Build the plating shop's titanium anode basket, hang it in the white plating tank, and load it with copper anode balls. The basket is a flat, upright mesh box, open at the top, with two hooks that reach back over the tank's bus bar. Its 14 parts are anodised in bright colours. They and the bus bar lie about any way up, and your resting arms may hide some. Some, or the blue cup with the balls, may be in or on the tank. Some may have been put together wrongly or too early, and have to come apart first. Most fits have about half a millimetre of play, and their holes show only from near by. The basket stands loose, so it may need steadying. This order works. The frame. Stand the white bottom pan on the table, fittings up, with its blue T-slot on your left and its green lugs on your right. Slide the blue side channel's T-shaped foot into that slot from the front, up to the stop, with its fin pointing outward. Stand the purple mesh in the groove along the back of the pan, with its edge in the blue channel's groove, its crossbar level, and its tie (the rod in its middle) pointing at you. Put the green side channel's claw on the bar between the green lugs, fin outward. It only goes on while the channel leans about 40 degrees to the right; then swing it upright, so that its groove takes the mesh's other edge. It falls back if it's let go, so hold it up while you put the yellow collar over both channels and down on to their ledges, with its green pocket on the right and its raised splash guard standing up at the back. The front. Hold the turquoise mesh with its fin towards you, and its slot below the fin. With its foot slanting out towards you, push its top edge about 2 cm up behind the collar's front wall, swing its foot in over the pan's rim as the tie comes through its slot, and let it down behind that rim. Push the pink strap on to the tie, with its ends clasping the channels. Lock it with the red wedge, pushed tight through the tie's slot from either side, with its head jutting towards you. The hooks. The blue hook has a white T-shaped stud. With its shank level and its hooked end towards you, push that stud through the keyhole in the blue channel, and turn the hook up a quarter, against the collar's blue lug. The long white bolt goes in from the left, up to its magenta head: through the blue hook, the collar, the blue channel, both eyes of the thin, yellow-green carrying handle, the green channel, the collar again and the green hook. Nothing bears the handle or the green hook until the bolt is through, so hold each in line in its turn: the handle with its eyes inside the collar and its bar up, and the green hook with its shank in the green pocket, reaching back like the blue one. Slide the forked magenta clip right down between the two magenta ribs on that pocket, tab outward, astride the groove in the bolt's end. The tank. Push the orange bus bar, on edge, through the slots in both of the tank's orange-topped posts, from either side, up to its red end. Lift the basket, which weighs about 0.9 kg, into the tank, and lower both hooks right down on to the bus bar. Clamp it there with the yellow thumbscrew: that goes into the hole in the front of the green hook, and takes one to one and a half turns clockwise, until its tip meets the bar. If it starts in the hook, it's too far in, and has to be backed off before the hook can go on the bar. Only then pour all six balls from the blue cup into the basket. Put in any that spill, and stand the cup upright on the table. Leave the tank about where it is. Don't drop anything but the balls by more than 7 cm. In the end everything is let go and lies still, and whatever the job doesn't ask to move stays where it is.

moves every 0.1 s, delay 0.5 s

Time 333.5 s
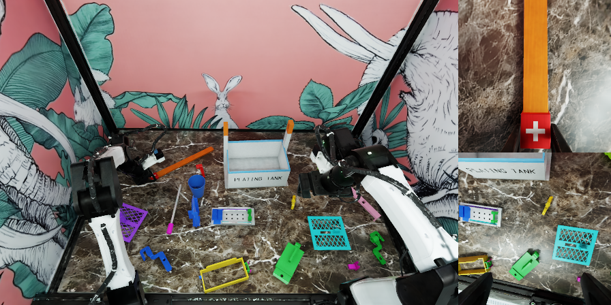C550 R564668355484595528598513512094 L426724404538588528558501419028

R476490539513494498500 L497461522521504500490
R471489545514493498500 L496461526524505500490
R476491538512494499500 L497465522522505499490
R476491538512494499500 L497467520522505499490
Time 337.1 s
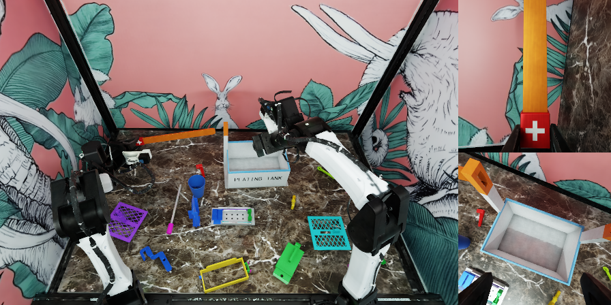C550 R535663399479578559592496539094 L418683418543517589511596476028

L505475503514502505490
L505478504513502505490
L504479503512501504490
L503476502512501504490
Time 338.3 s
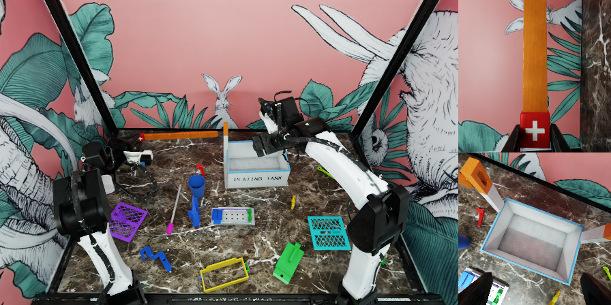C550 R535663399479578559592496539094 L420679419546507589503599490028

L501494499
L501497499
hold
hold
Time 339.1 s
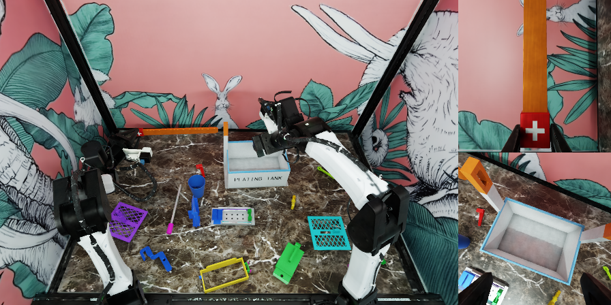C550 R535664399479578559592496539094 L421673420546500589500600500028

L509495499502500501490
L505495499
L501496499
L498496498
L497496498
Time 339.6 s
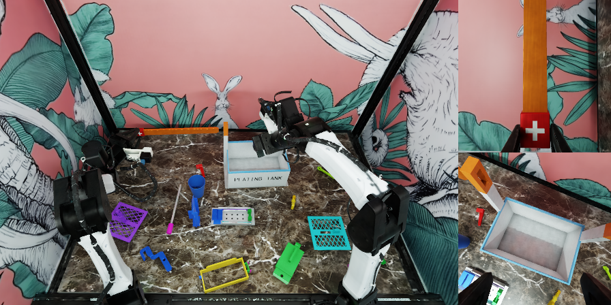C550 R535664399479578559592496539094 L422673420546500589501600500028

L497497498
L497497498
L498498498
L498500499
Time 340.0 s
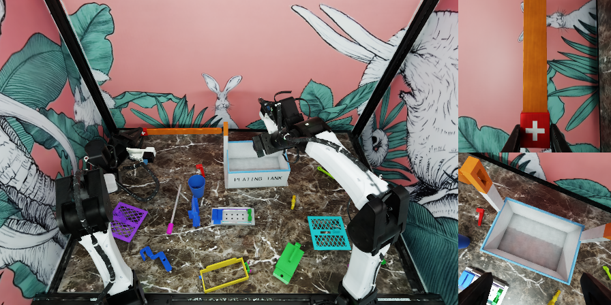C550 R535664399479578559592496539094 L424672420548499588501600501028

L499502499
L499502500
L499502500
hold
hold
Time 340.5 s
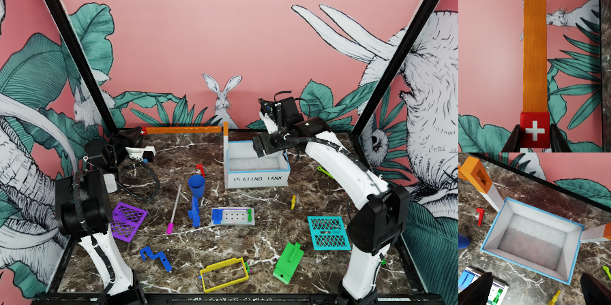C550 R535664399479578559592496539094 L424671420547498588500600502028

L504501500
L508501501
L507501501
L510499501
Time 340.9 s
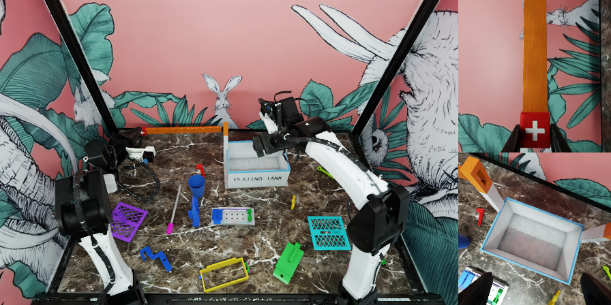C550 R535664399479578559592496539094 L424671420546499589500600502028

L510499501501500499490
L509499500
L510498500
L512498501
L514497501
L514497500
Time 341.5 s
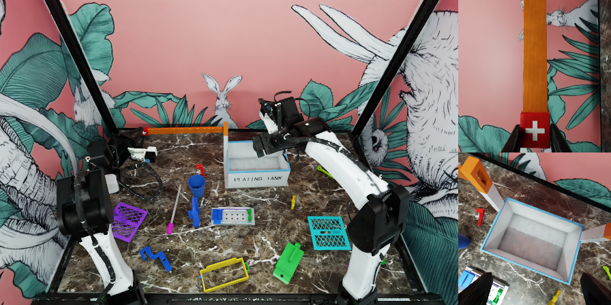C550 R535664399479578559592496539094 L425672420546499589500600501028

L514497500
L514497500501503499490
L514497500501503499490
L514497500501504499490
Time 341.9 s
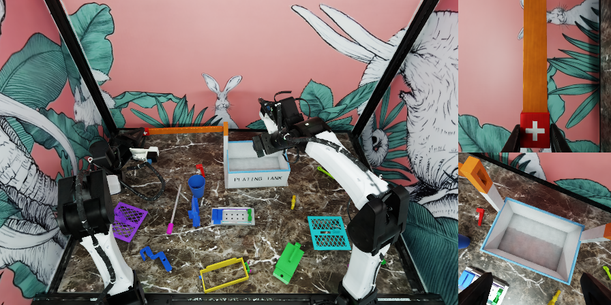C550 R535664399479578559592496539094 L426673420544499590500600501028

L513498500500504499490
L513498500500504499490
L511498499500504499490
L511498499500504500490
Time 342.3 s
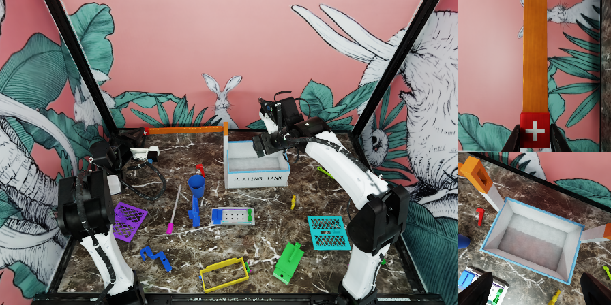C550 R535664399479578559592496539094 L426672420542499591500600502028

L510498499500504500490
L509498499500504500490
L509498499500504500490
L508498498500504500490
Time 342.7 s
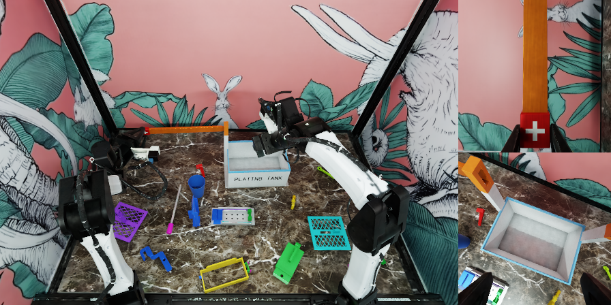C550 R535664399479578559592496539094 L426672421542498591500600502028

L507498498500504500490
L507499498500504499490
L506499498500504500490
L504498499500504499490
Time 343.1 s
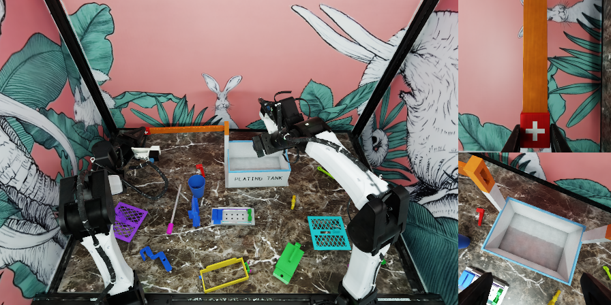C550 R535664399479578559592496539094 L426672421542498591500600502028

L501498500500505499490
L500497501500505499490
L498497502500505499490
L492499503500504499490
L489501503499503499490
L489501502
L489502502
L489503502
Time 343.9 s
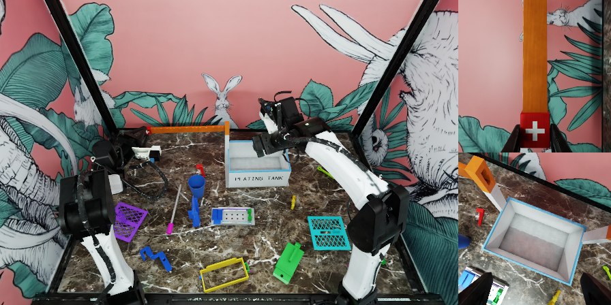C550 R535664399479578559592496539094 L428671421544498590500600502028

L489503502
L489503502
L490503502
L491503501
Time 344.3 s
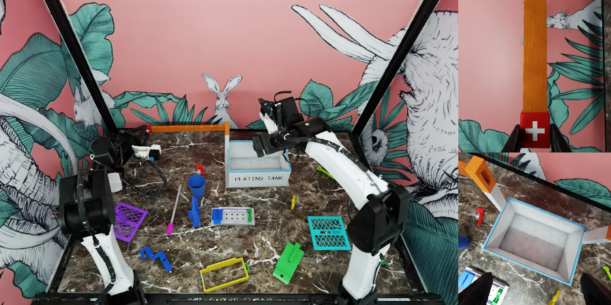C550 R535664399479578559592496539094 L428670421546498589500600502028

L492503501
L494501501
L495500502
L496502503501496501490
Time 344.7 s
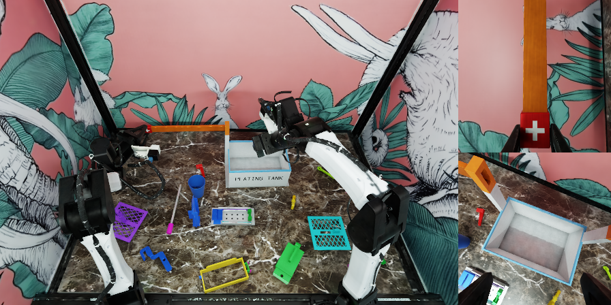C550 R535664399479578559592496539094 L428670421548498588500600503028

L496504504500496501490
L496505504500496501490
L496505504499496501490
L496505504499496501490
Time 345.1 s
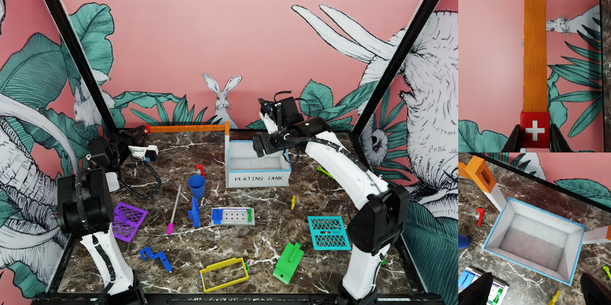C550 R535664399479578559592496539094 L427670421550497587502600502028

L497505503499496501490
L497505503499497501490
L497504502
L497504501
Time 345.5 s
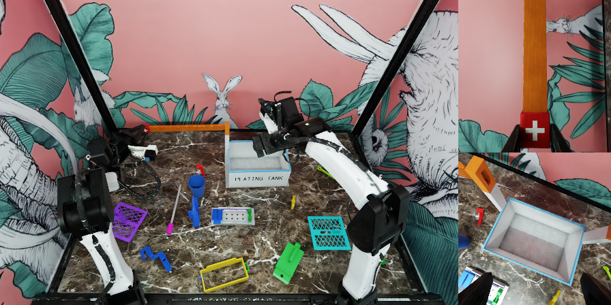C550 R535664399479578559592496539094 L427670421550496586502600503028

L497503500
L497502500
L497502500
L498501500
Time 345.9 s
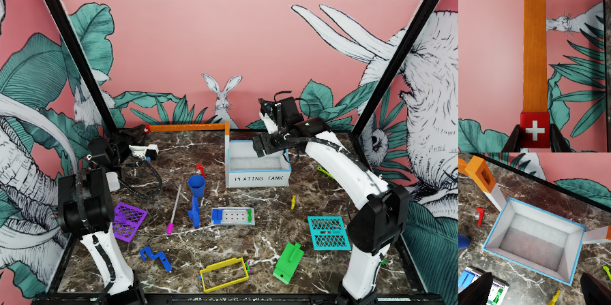C550 R535664399479578559592496539094 L427670421549496587502600503028

L498500500
L498500499
L495501500
L493501500
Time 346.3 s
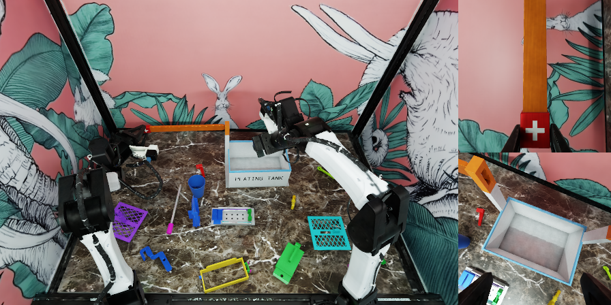C550 R535664399479578559592496539094 L427671421549497587501600503028

L492502501499501501490
L493500501
L494498500
L498497499
L500498499
L500497499
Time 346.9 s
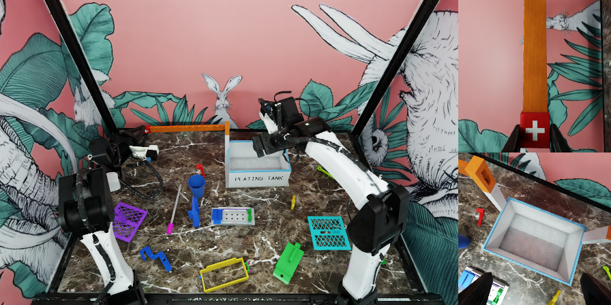C550 R535664399479578559592496539094 L427672422548498588501600502028

L500497499
L500497499
L500498500
hold
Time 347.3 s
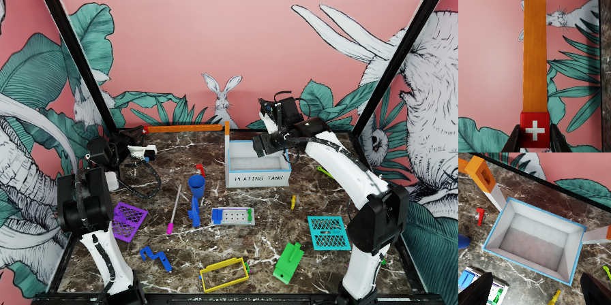C550 R535664399479578559592496539094 L425672422548499588501600501028

hold
hold
hold
hold
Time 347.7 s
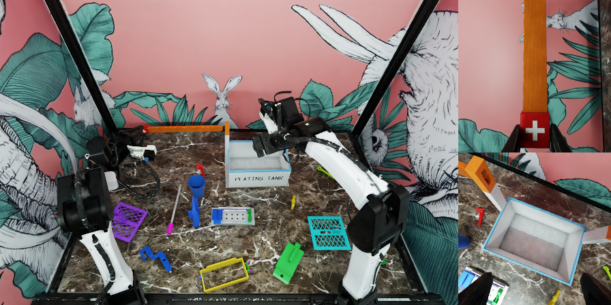C550 R535664399479578559592496539094 L425672422549499587501600501028

L503501500
L507501500
L510501500
L510501500
L512501500
L512502500
L512502499500498500490
L511502499
L508502498
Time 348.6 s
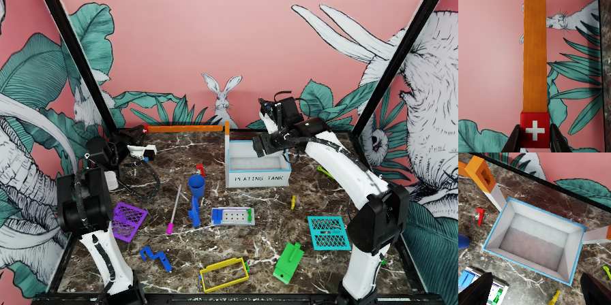C550 R535664399479578559592496539094 L425671422549498587500600502028

L505501497
L504501497
L504501497
L504500497
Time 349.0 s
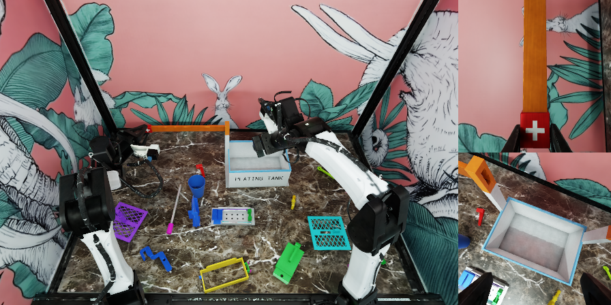C550 R535664399479578559592496539094 L428671423550499587500600502028

L504498498
L503496499
L503497500
L500498500
